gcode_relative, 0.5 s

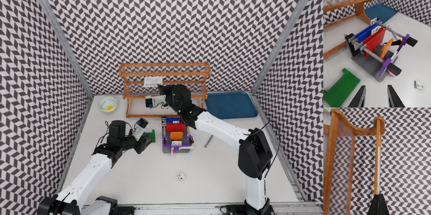R 489 80 311, 86 49 -12, 12 2 99, 2. L 291 132 172, 47 -72 -50, -79 -60 13, 33. Camera -104 64 875, 64 1 -77, -1 -100 -2

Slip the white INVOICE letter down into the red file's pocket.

T1 G91 G1 X-48.0 Y-33.7 Z-6.2 A-1.5 B18.2 C2.1 S0.0
T2 G91 G1 X0.0 Y0.0 Z0.0 A0.0 B0.0 C0.0 S33.5
